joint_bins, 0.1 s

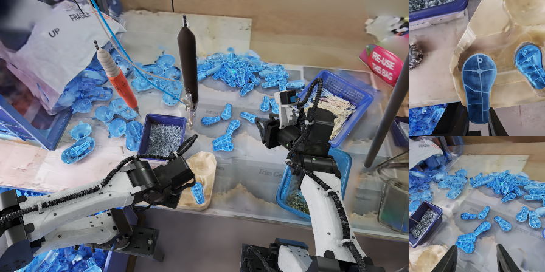R joints 0 67 42 -6 -34 -6, 348 -137 222, 72 56 -41, 53 -83 -20, 45. L joints -50 60 36 -57 -10 -41, 135 114 78, 23 -1 -97, -14 -99 -3, 22. Camera -78 -44 851, 48 9 -87, 16 -99 -2

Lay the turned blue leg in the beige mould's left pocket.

128 128 128 128 128 128 123 129 129 126 131 128 129 42
